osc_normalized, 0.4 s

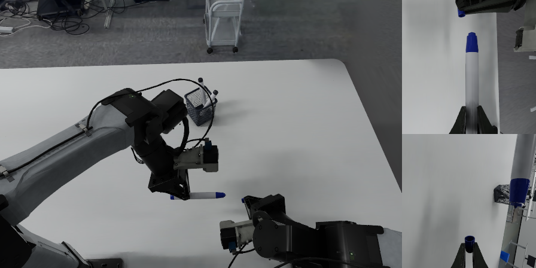R 137 -102 116, 66 37 -65, 65 16 75, 10. L 151 46 154, -44 -43 -79, -88 2 48, 14. Camera -2 16 698, 49 -2 -87, -4 -100 0

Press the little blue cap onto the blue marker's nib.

[-0.036, 0.106, 0.113, 0.097, -0.153, -0.056, 1.00, -0.018, 0.033, -0.033, 0.031, 0.014, 0.002, 1.00]
